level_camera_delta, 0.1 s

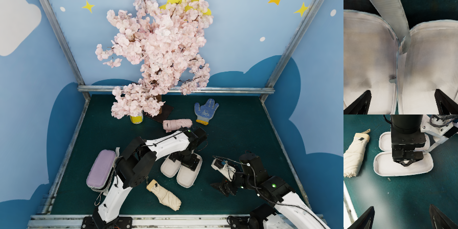R 215 772 288, -60 72 36, 51 0 86, 79. L 82 861 384, 1 100 -1, 88 -1 -47, 89. Camera 891, 2 78 63, 100 -3 0

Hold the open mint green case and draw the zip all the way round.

R500500500500500500501 L486469502499500488495
